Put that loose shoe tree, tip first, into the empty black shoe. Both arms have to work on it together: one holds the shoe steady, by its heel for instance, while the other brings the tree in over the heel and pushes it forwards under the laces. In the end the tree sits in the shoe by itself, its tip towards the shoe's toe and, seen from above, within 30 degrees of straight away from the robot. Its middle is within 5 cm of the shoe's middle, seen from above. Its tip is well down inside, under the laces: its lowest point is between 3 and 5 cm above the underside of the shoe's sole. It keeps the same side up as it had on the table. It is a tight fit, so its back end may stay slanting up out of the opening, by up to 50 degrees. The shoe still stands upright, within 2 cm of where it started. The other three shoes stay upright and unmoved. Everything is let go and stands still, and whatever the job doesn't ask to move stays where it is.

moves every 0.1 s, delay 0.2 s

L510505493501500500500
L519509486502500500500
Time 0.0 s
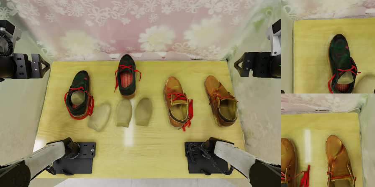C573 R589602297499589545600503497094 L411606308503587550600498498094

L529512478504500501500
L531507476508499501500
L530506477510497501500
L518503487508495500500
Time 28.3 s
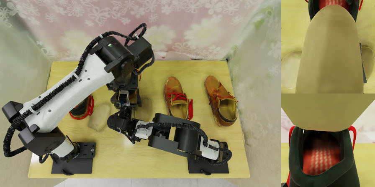C573 R484669299505513599600495496094 L481635300493599513600506505054

R496501504499495506500
R496501503499495505500
R496500500500496504500
R497499499500498504462 L500504502498500500490
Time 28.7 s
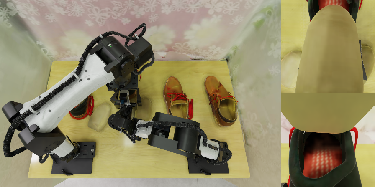C573 R484669300503513599600496497094 L481635300494599513600506505054

R498498499500499503462 L500507505497500500490
R500499499500500501477 L500511509496500500490
R500499499500500501477 L499514513495500500490
R500499499500500501477 L500514515495501500490
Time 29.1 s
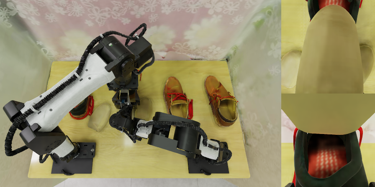C573 R483670301500514599600498500079 L482636300494599511600506505054

L501513515496501500490
L501512515497501500490
L501512514497501499490
L500513514
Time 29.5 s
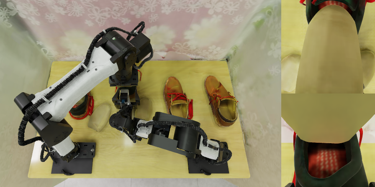C573 R483670301500514599600498500079 L482640304493600506600507505054

L500514514
L502515513504501499490
L503517513508501499490
L502520512512501499490
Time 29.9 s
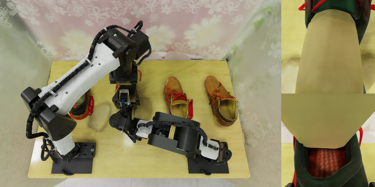C573 R483670301500514599600498500079 L481643307493600503600507505054

L502515511516501499490
L502508514521501498490
L502508518522500498490
L502505519519499499490
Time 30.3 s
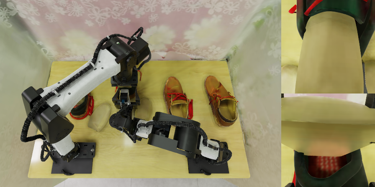C573 R483670301500514599600498500079 L481650307492600505600508504054

L502504520517498499490
L502503518516497498490
L501503515515497498490
L501500512513497498490
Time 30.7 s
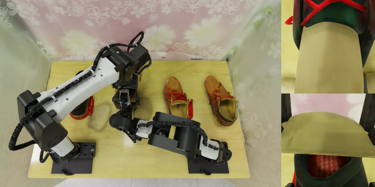C573 R483670301500514599600498500079 L481654309493598518600507503054

L501499512513498498490
L501500512513498498490
L500498510511498498490
L501495509510498498490
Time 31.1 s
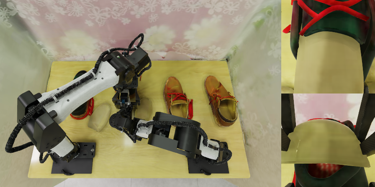C573 R483670301500514599600498500079 L481656311493597524600507503054

L500494507508498498490
L500494506508498498490
L499493505507498498490
L499493505507498498490
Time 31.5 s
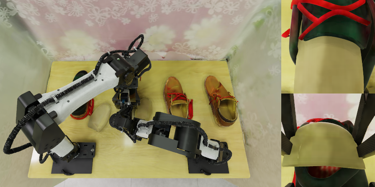C573 R483669301500514599600499500079 L481657312492596526600507504054

L500492505506498498490
L500493504505498499490
L499494503504499500490
L499495503
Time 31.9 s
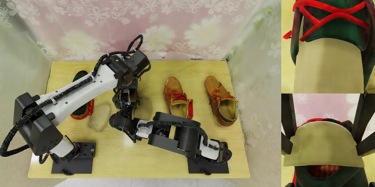C573 R483669301500514599600499500079 L481657312494595529600505505053

L499495503
L499495503
L499495503
L499496503
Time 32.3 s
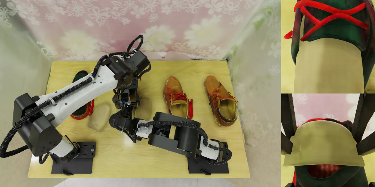C573 R483669301500514599600499500079 L481657312494595531600505505053

L499496503
L499496503
L499496502
L499497502
L499497502
L499497502
L500498502
L500498502
L500498502501500500532
L500498501500500500532
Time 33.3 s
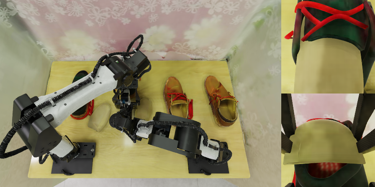C573 R483669301500514599600501500079 L481656312493595531600505505053

L501500500499500499526
L505508496495501498500
L506514494493501498500
L506514494493501498500
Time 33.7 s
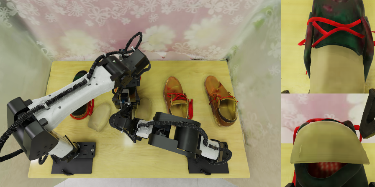C573 R483669301500514599600499500079 L480652314492592538600506506084

R501500500500501501515 L506504495494501499500
R500500500500500500515 L505493497495501499500
R501500500500501500513 L503478499498501500500
L498469497499500502500
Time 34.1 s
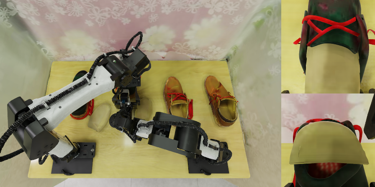C573 R483669301500514599600499500087 L481651314495593537600503506084

L495475494498500503500
R500495496 L492473492500500505500
R500491491 L490471491502500506500
R500490490 L490472493503500506500
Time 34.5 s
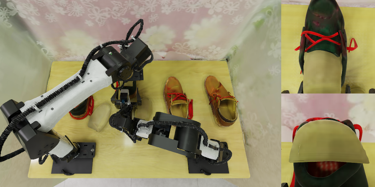C573 R484670300500514599600497500093 L484640316499591541600499506084

R499483480 L492472493505500505500
R500479475500501503500 L492475492505500505500
R502481478 L492480492504500504500
R503484480498502502500 L492485493503500503500
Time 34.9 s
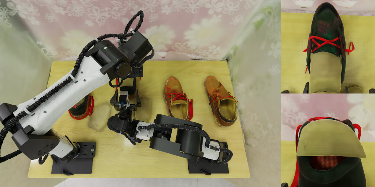C573 R483668297500515599600497501093 L483632317497589545600500506084

R505490483497502501500 L492490493501500503500
R504490484497502500500 L493491493
R501487485498502502500 L494491493
R501487489499502502500 L494492494
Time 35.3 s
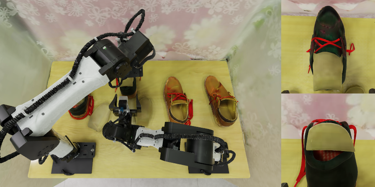C573 R483665290499518598600497501093 L483630317496589546600502506084

R502488491500503502500 L495493494
R503488492500503502500 L496493495
R501486491500503502500 L497494496
R501484491499502503500 L498496498
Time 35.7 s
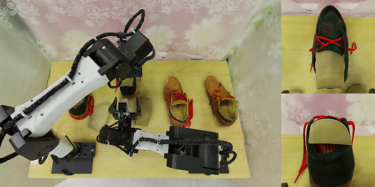C573 R483664286499521598600497501093 L482629316494589546600503506084

R501484492500502502500
R502486495
R501487497
R500488498
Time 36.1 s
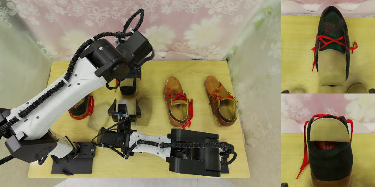C573 R483663284500524597600498500093 L481627315494588547600503506084

R498487499502501503500
R497486499502501503500
R496486499502500503500
R497487499502500503500
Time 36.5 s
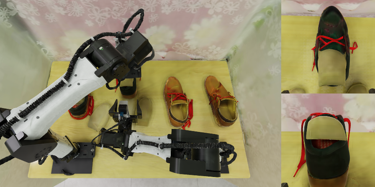C573 R484663283501524597600497499093 L481627315494588547600503506084

R499491499
R500495500
hold
hold
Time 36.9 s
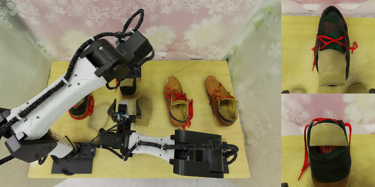C573 R483660283500523597600500500093 L481627315494588547600503506084

hold
hold
hold
hold
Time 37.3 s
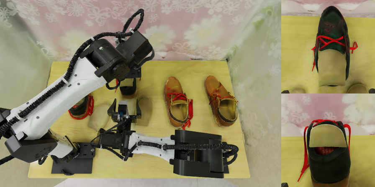C573 R483659283501522597600500499093 L481627315494588547600503506084

hold
hold
hold
hold
hold
